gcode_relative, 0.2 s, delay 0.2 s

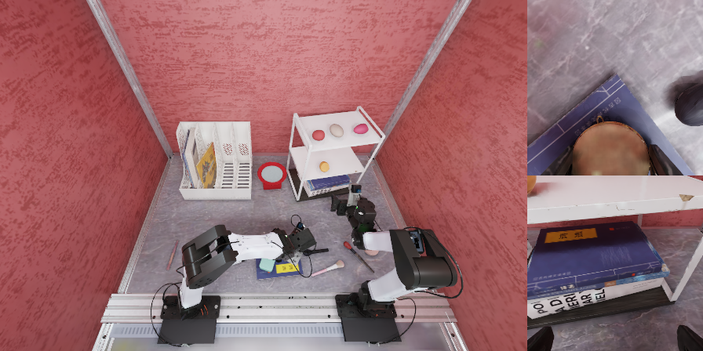R 400 -300 110, 95 1 -31, 1 -100 -1, 91. L 191 -52 28, 31 -18 -93, -53 -85 -2, 55. Camera -110 58 884, 63 -1 -78, -1 -100 0

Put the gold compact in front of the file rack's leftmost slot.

T2 G91 G1 X18.8 Y55.9 Z1.9 A-0.1 B-0.1 C-0.5 S39.0
